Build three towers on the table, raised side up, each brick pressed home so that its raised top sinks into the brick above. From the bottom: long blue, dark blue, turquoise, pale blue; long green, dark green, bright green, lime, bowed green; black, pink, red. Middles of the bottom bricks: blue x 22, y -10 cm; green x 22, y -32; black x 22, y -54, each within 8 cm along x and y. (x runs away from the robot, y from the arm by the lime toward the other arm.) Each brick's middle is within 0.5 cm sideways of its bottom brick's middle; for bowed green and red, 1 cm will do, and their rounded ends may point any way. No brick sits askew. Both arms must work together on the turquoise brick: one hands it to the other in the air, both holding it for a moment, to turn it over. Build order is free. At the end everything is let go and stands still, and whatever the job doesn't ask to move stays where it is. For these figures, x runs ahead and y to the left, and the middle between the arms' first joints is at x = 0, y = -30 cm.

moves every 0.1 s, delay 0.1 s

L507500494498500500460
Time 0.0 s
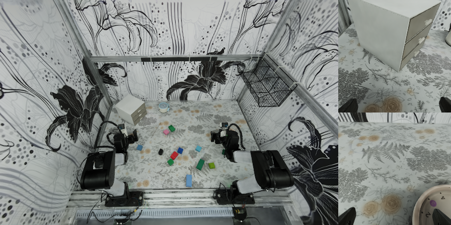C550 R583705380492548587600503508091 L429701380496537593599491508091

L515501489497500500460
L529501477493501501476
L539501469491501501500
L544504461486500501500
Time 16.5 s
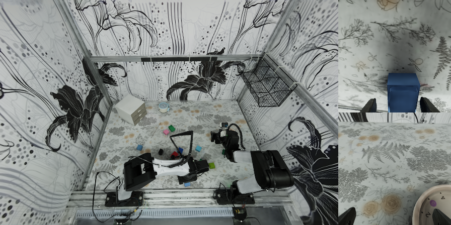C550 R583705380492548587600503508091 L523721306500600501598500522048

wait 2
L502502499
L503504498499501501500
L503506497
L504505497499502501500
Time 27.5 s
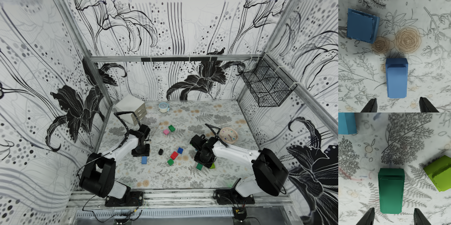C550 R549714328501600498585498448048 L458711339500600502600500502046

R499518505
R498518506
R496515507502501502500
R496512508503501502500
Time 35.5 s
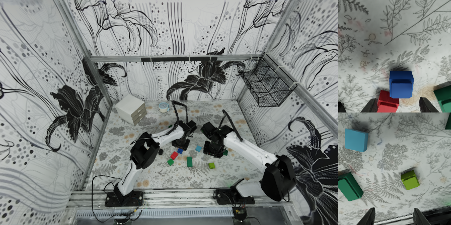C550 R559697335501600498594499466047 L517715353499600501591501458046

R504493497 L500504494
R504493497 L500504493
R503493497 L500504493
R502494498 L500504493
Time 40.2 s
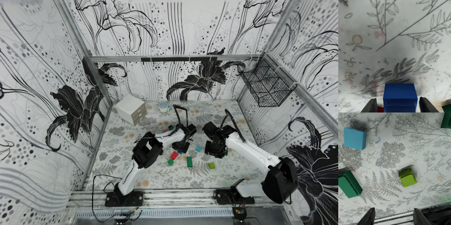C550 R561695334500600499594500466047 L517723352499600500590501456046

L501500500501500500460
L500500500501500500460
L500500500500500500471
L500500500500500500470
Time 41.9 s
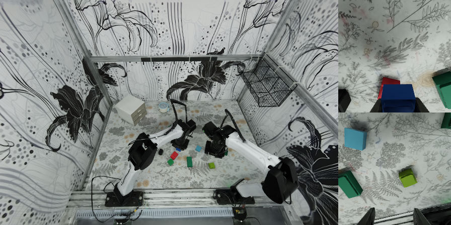C550 R560695334500600499594500466047 L510706349499600499592501461030

L416478483500479500490
L420487484501479499490
L426492487503479498490
L429494490505480497490
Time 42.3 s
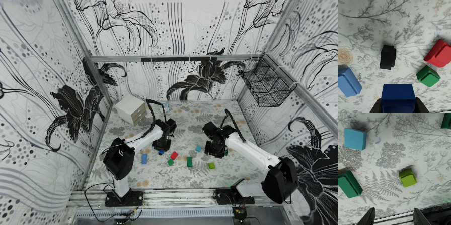C550 R560695334500600499594500466047 L484703343496600495598503479030

L436502492505483497490
L442509494505486498490
L460518497505491499490
L475524501505494499490
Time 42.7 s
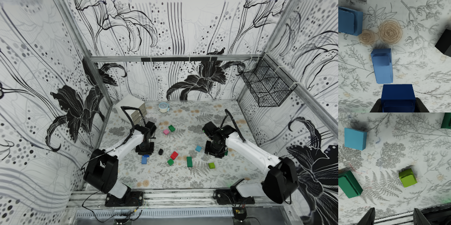C550 R560695334500600499594500466047 L460707337498600494600502502030

L489521506506498499490
L496516510507499498490
L500506512507500498490
L500501510505500499490
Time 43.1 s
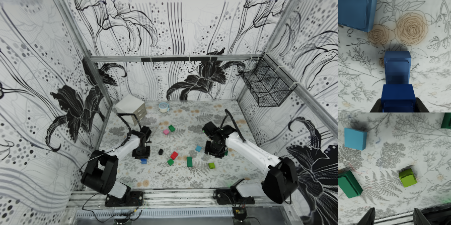C550 R560695334500600499594500466047 L458714336499600496600501502030

L499498508504500500490
L498497505
L498497504
L498497503
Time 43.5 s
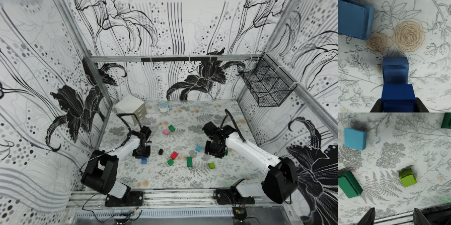C550 R560695334500600499594500466047 L458714337500600498600500502030

L498497503
L498497503
L497497503
L497497503
L498497503
L498497503
L498497503
L498497503
L498497503
L498497503
L499497502
L499497502
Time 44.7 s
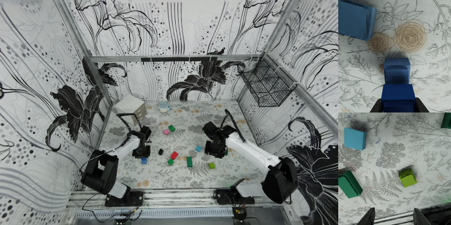C550 R560696334500600499594500466047 L458714338499600498600501502030

L500497502
L500497502
L500497502
L500497502
L500497502
L500497502
L500498502
R497503504500495500500 L502499500
R495505509500490500500 L504501498
R492509515500480500500 L505504498
R489513521499472499500 L504507498
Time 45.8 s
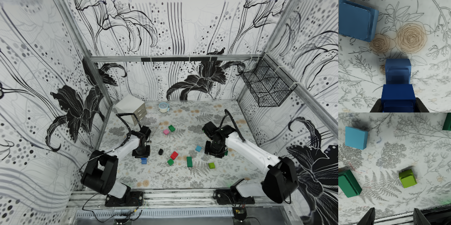C550 R560696334500600498596499471047 L457714338499600499600501503030

R486513526500463500500 L502508497
R484511530502457501500 L501509496
R484509531503452502500 L501509496
R484509530503450502500 L501508496
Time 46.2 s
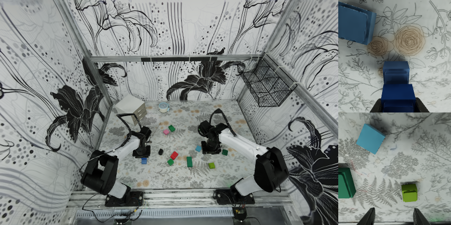C550 R556702340502600496600499510047 L458715338499600501600501503030

R485510530502449502500 L501508495
R485511531502449502500 L500509493497499501490
R485512530502451502500 L499510491496499501490
R485513529502453502500 L499511490495499501490
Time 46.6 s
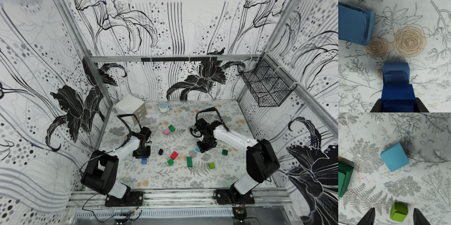C550 R553706346502600496587500549047 L458716338499600501600501503030

R486515526502459501500 L499510491496499501490
R487516524502464501500 L499509492496500501490
R490518518502475501500 L500508493497500501490
R492518514502484501500 L500508493497500501490
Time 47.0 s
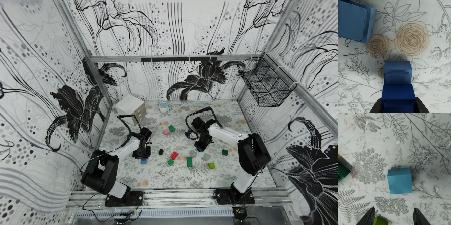C550 R550712352502600497560502580047 L458717338499600500600501503030

R495512510502492501500 L500508493497500501490
R497509507501496500500 L500507493497500501490
R499507503 L500507493497500501490
R500507501 L500507493497499501490
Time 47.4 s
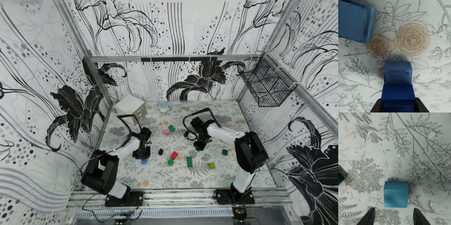C550 R548713354500600500555500584047 L458717338499600500600501503030

R500506500 L500507493496499500490
R500506500 L500507493496499500490
R501506500 L500507493496500500490
R501506500 L500507493496500500490
R500506500 L500507493496500500490
R500506500 L500507493496499500490
R501506500 L500507493496500500490
R500506500 L500507494497500500490
R500506500 L500507494497500501490
R500506500 L500507493497499501490
R500506500 L500507493496499501490
R500506500 L500507493496499500490
R500505500 L500507493496500500490
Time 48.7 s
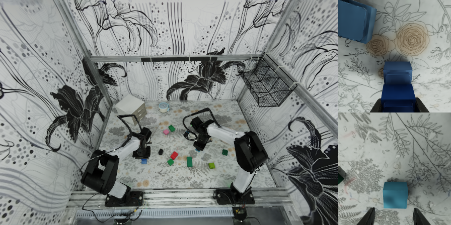C550 R548714354501600499554500584047 L458717338498600500600502503030

R500502501 L500507493497500500490
L500507494497500500490
L499507494497500501490
L499507493496500501490
R500502501 L500507500501500501490
R500503502 L500506507505501501490
R500507502 L499506507505500501490
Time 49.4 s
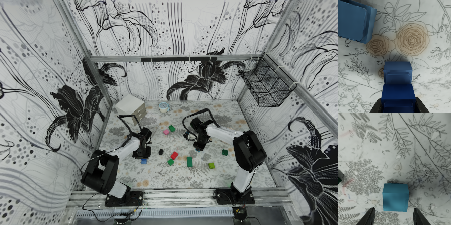C550 R548715355501600498554501584047 L458717338498600501600502503030

R501511501 L498506508505499501490
R502513500 L499504509504499501490
R502515499 L499503511504499501490
R502512499 L491505499498499505490
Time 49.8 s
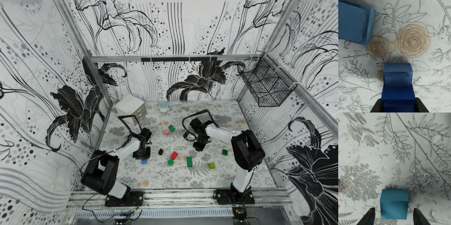C550 R548718355501600498554501584047 L458718338498600502600502503030

R501510500 L482506487492499508490
R501507500 L482506485492499508490
R501506500 L482506484493499508490
R502505498 L500506491495501501490
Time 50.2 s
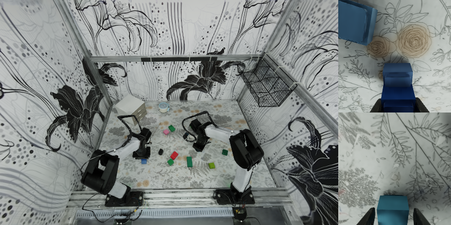C550 R548720355501600499554500584047 L457718338498600501600502503030

R502504498 L519506498497503494490
R503503498 L518506498497503494490
R503502498 L516506498498502495490
R503502497 L503509491496500499490
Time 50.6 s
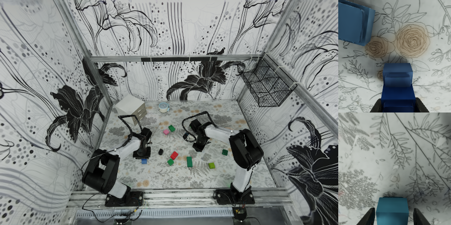C550 R548721356501600499554500584047 L458718338498600501600502502030

R502502497 L492511486494499503490
R502502497 L491514483493499503490
R502502497 L491516481492499503490
R502502497 L493516481492500503490
R502502497 L493516481491500503490
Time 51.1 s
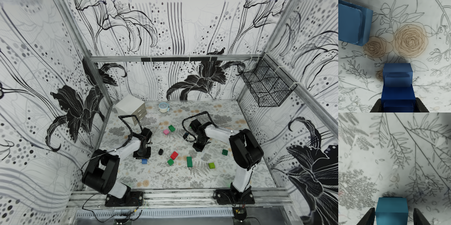C550 R548721355501600499554500584047 L458718338498600501600502502030

R502502498 L493516481491500503490
R501501499 L493516481491499503490
R501501500 L493516481491499503490
L493516481491500503490
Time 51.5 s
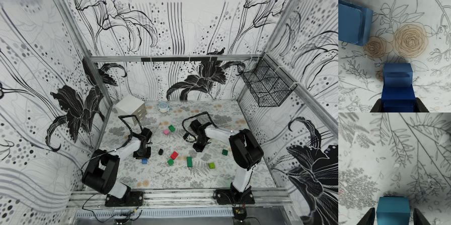C550 R548721355501600499554500584047 L458718338498600501600502502030

L493516481491500503490
L493516481491500503490
R501500500500500500460 L496506494498499502530
R501501500500500500460 L498497507504499501530
R501501499500500500470 L499488504502500500526
R501500499500500500470 L502477503500500499500
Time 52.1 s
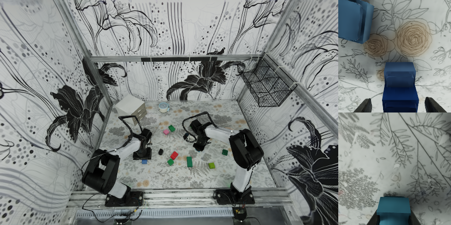C550 R548721355501600499554501584031 L458719337497600501600503502059

R501500499500500500470 L509462500506506495500
L515451497512511490500
R500492499 L522449491519519485500
R500483499 L528453488523525481500
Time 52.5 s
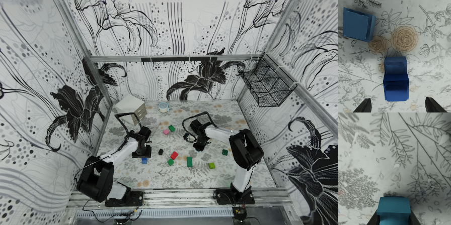C550 R548721355501600499554501584031 L460706338504599513600496495059

R493466492497502506490 L530463486524529480500
R486450486495505513490 L530470487525531479500
R475438480493509525490 L532470492527532478500
R468434473489513534490 L534468495529533477500
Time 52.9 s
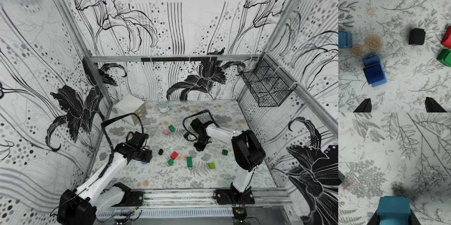C550 R547713352494600495556507583031 L467697332529591531593482466059

R464440467485515540490 L535465496531534476500
R462445465482515542490 L536464496533534476500
R461449464481515544490 L536461496534534475500
R462451463480515545490 L536459495535535475500
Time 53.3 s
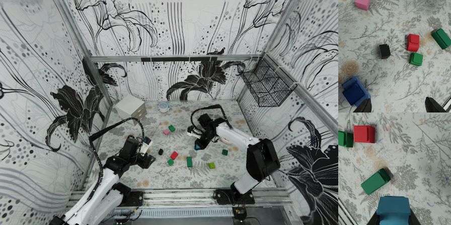C550 R539698345458590487560538571031 L475690329557571541574478436059

R461449466481515546490 L536454494536536474500
R460445471483515547490 L536453492537537474500
R461444477486514545490 L537449489538537473500
R464444481488513543490 L537445486540537472500
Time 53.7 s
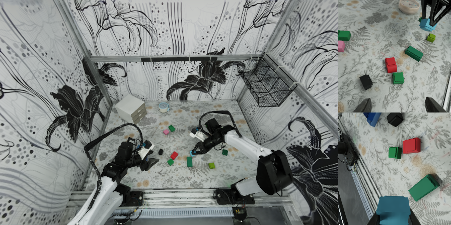C550 R532689333425564483550571550031 L483683327581545537548485413059

R469447487490510538490 L535444484539535473500
R472449490492508534490 L532444484537532475500
R473451491495505530490 L530448484533528478500
R476453491496503526490 L528451483530525481500
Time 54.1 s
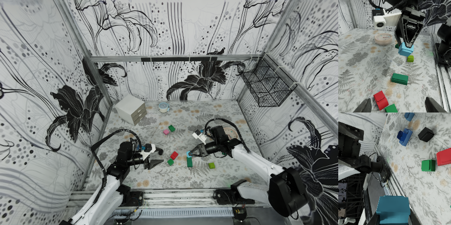C550 R526681329408539490533588534031 L492673325596518521520503402059

R478453491498503524490 L525457485526520484500
R479452491499503523490 L522463487522515486500
R479453489499503523490 L521471489517510489500
R479452490500504522490 L520477491513506492500
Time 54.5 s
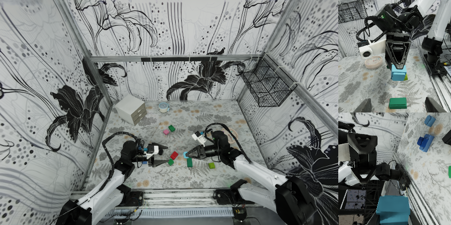C550 R521675325403522492519595525031 L500666322600505506505517402059

R478453492501505521490 L513482495509503494500
R478453493502506519490 L506484500507500495500
R479459496504505516490 L502484501507499496500
R480466499505504512490 L501486501506500496500
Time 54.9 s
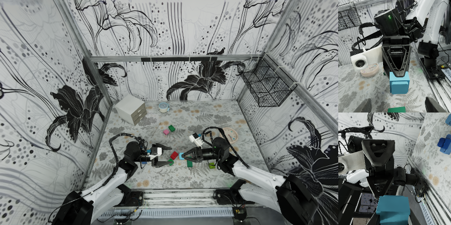C550 R514668321401509494507598521031 L503665321600503504503520402059

R487474502505503509490 L501487500505501496500
R492478503505502507490 L501487499505501496500
R496477502506502507490 L501487499505501497500
R496477500506501507490 L500487498505501497500
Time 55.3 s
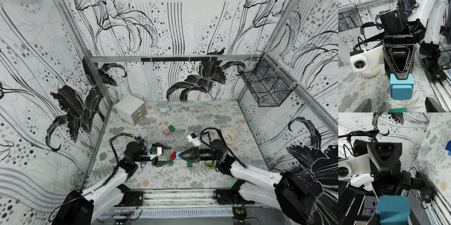C550 R512668322400507497506598519031 L503665321600503504503520402059

R497477499506500507490 L500488498505501497500
R497478498506499507490 L500488498505501497500
R497478498506499506490 L500488498505501497500
R497479498506499506490 L500488498505501497500
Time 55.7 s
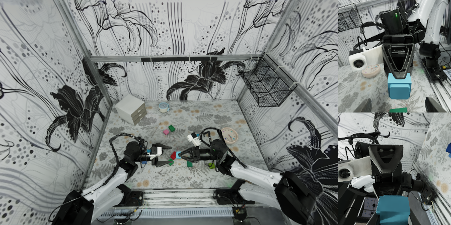C550 R512667322400506498506598520031 L503665321600503504503520402059

R497480498506499506490 L500488499505500497500
R497480498506499506490 L500488499505500497500
R497480498506499506490 L500490499504500498500
R497480498506499506490 L501492499503501498500
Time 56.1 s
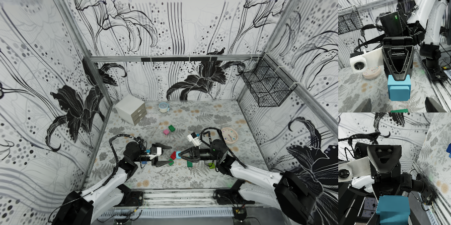C550 R511667322400506498506598520031 L503664321600502504503522403059

R497480498506499506490 L501493500503501498500
R497482498505499505490 L501493500503501499500
R497483498504499504490 L501494500
R497484498504499504490 L501494500
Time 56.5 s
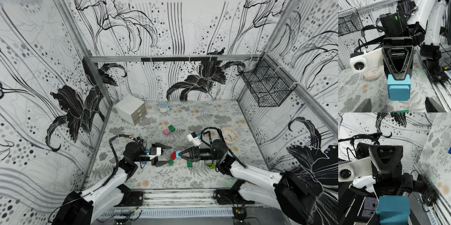C550 R511666322400505498504598521031 L503663321600501504503523403059

R497484498504499504490 L501494500
R497484498504499504490 L501494500
R497484498504499504490 L501494500
R497484498504499504490 L501495500
R498484499504499504490 L500497500
R499487500504500503490
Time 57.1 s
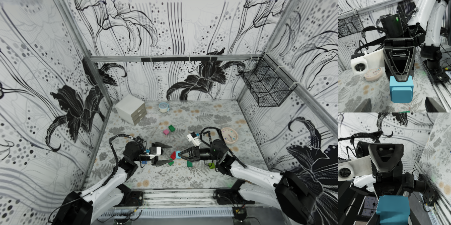C550 R511664322400503497503597522031 L503662321600501504504524403059

R500492500502500502490
R501495499
R501496499
R501496499
R500496499
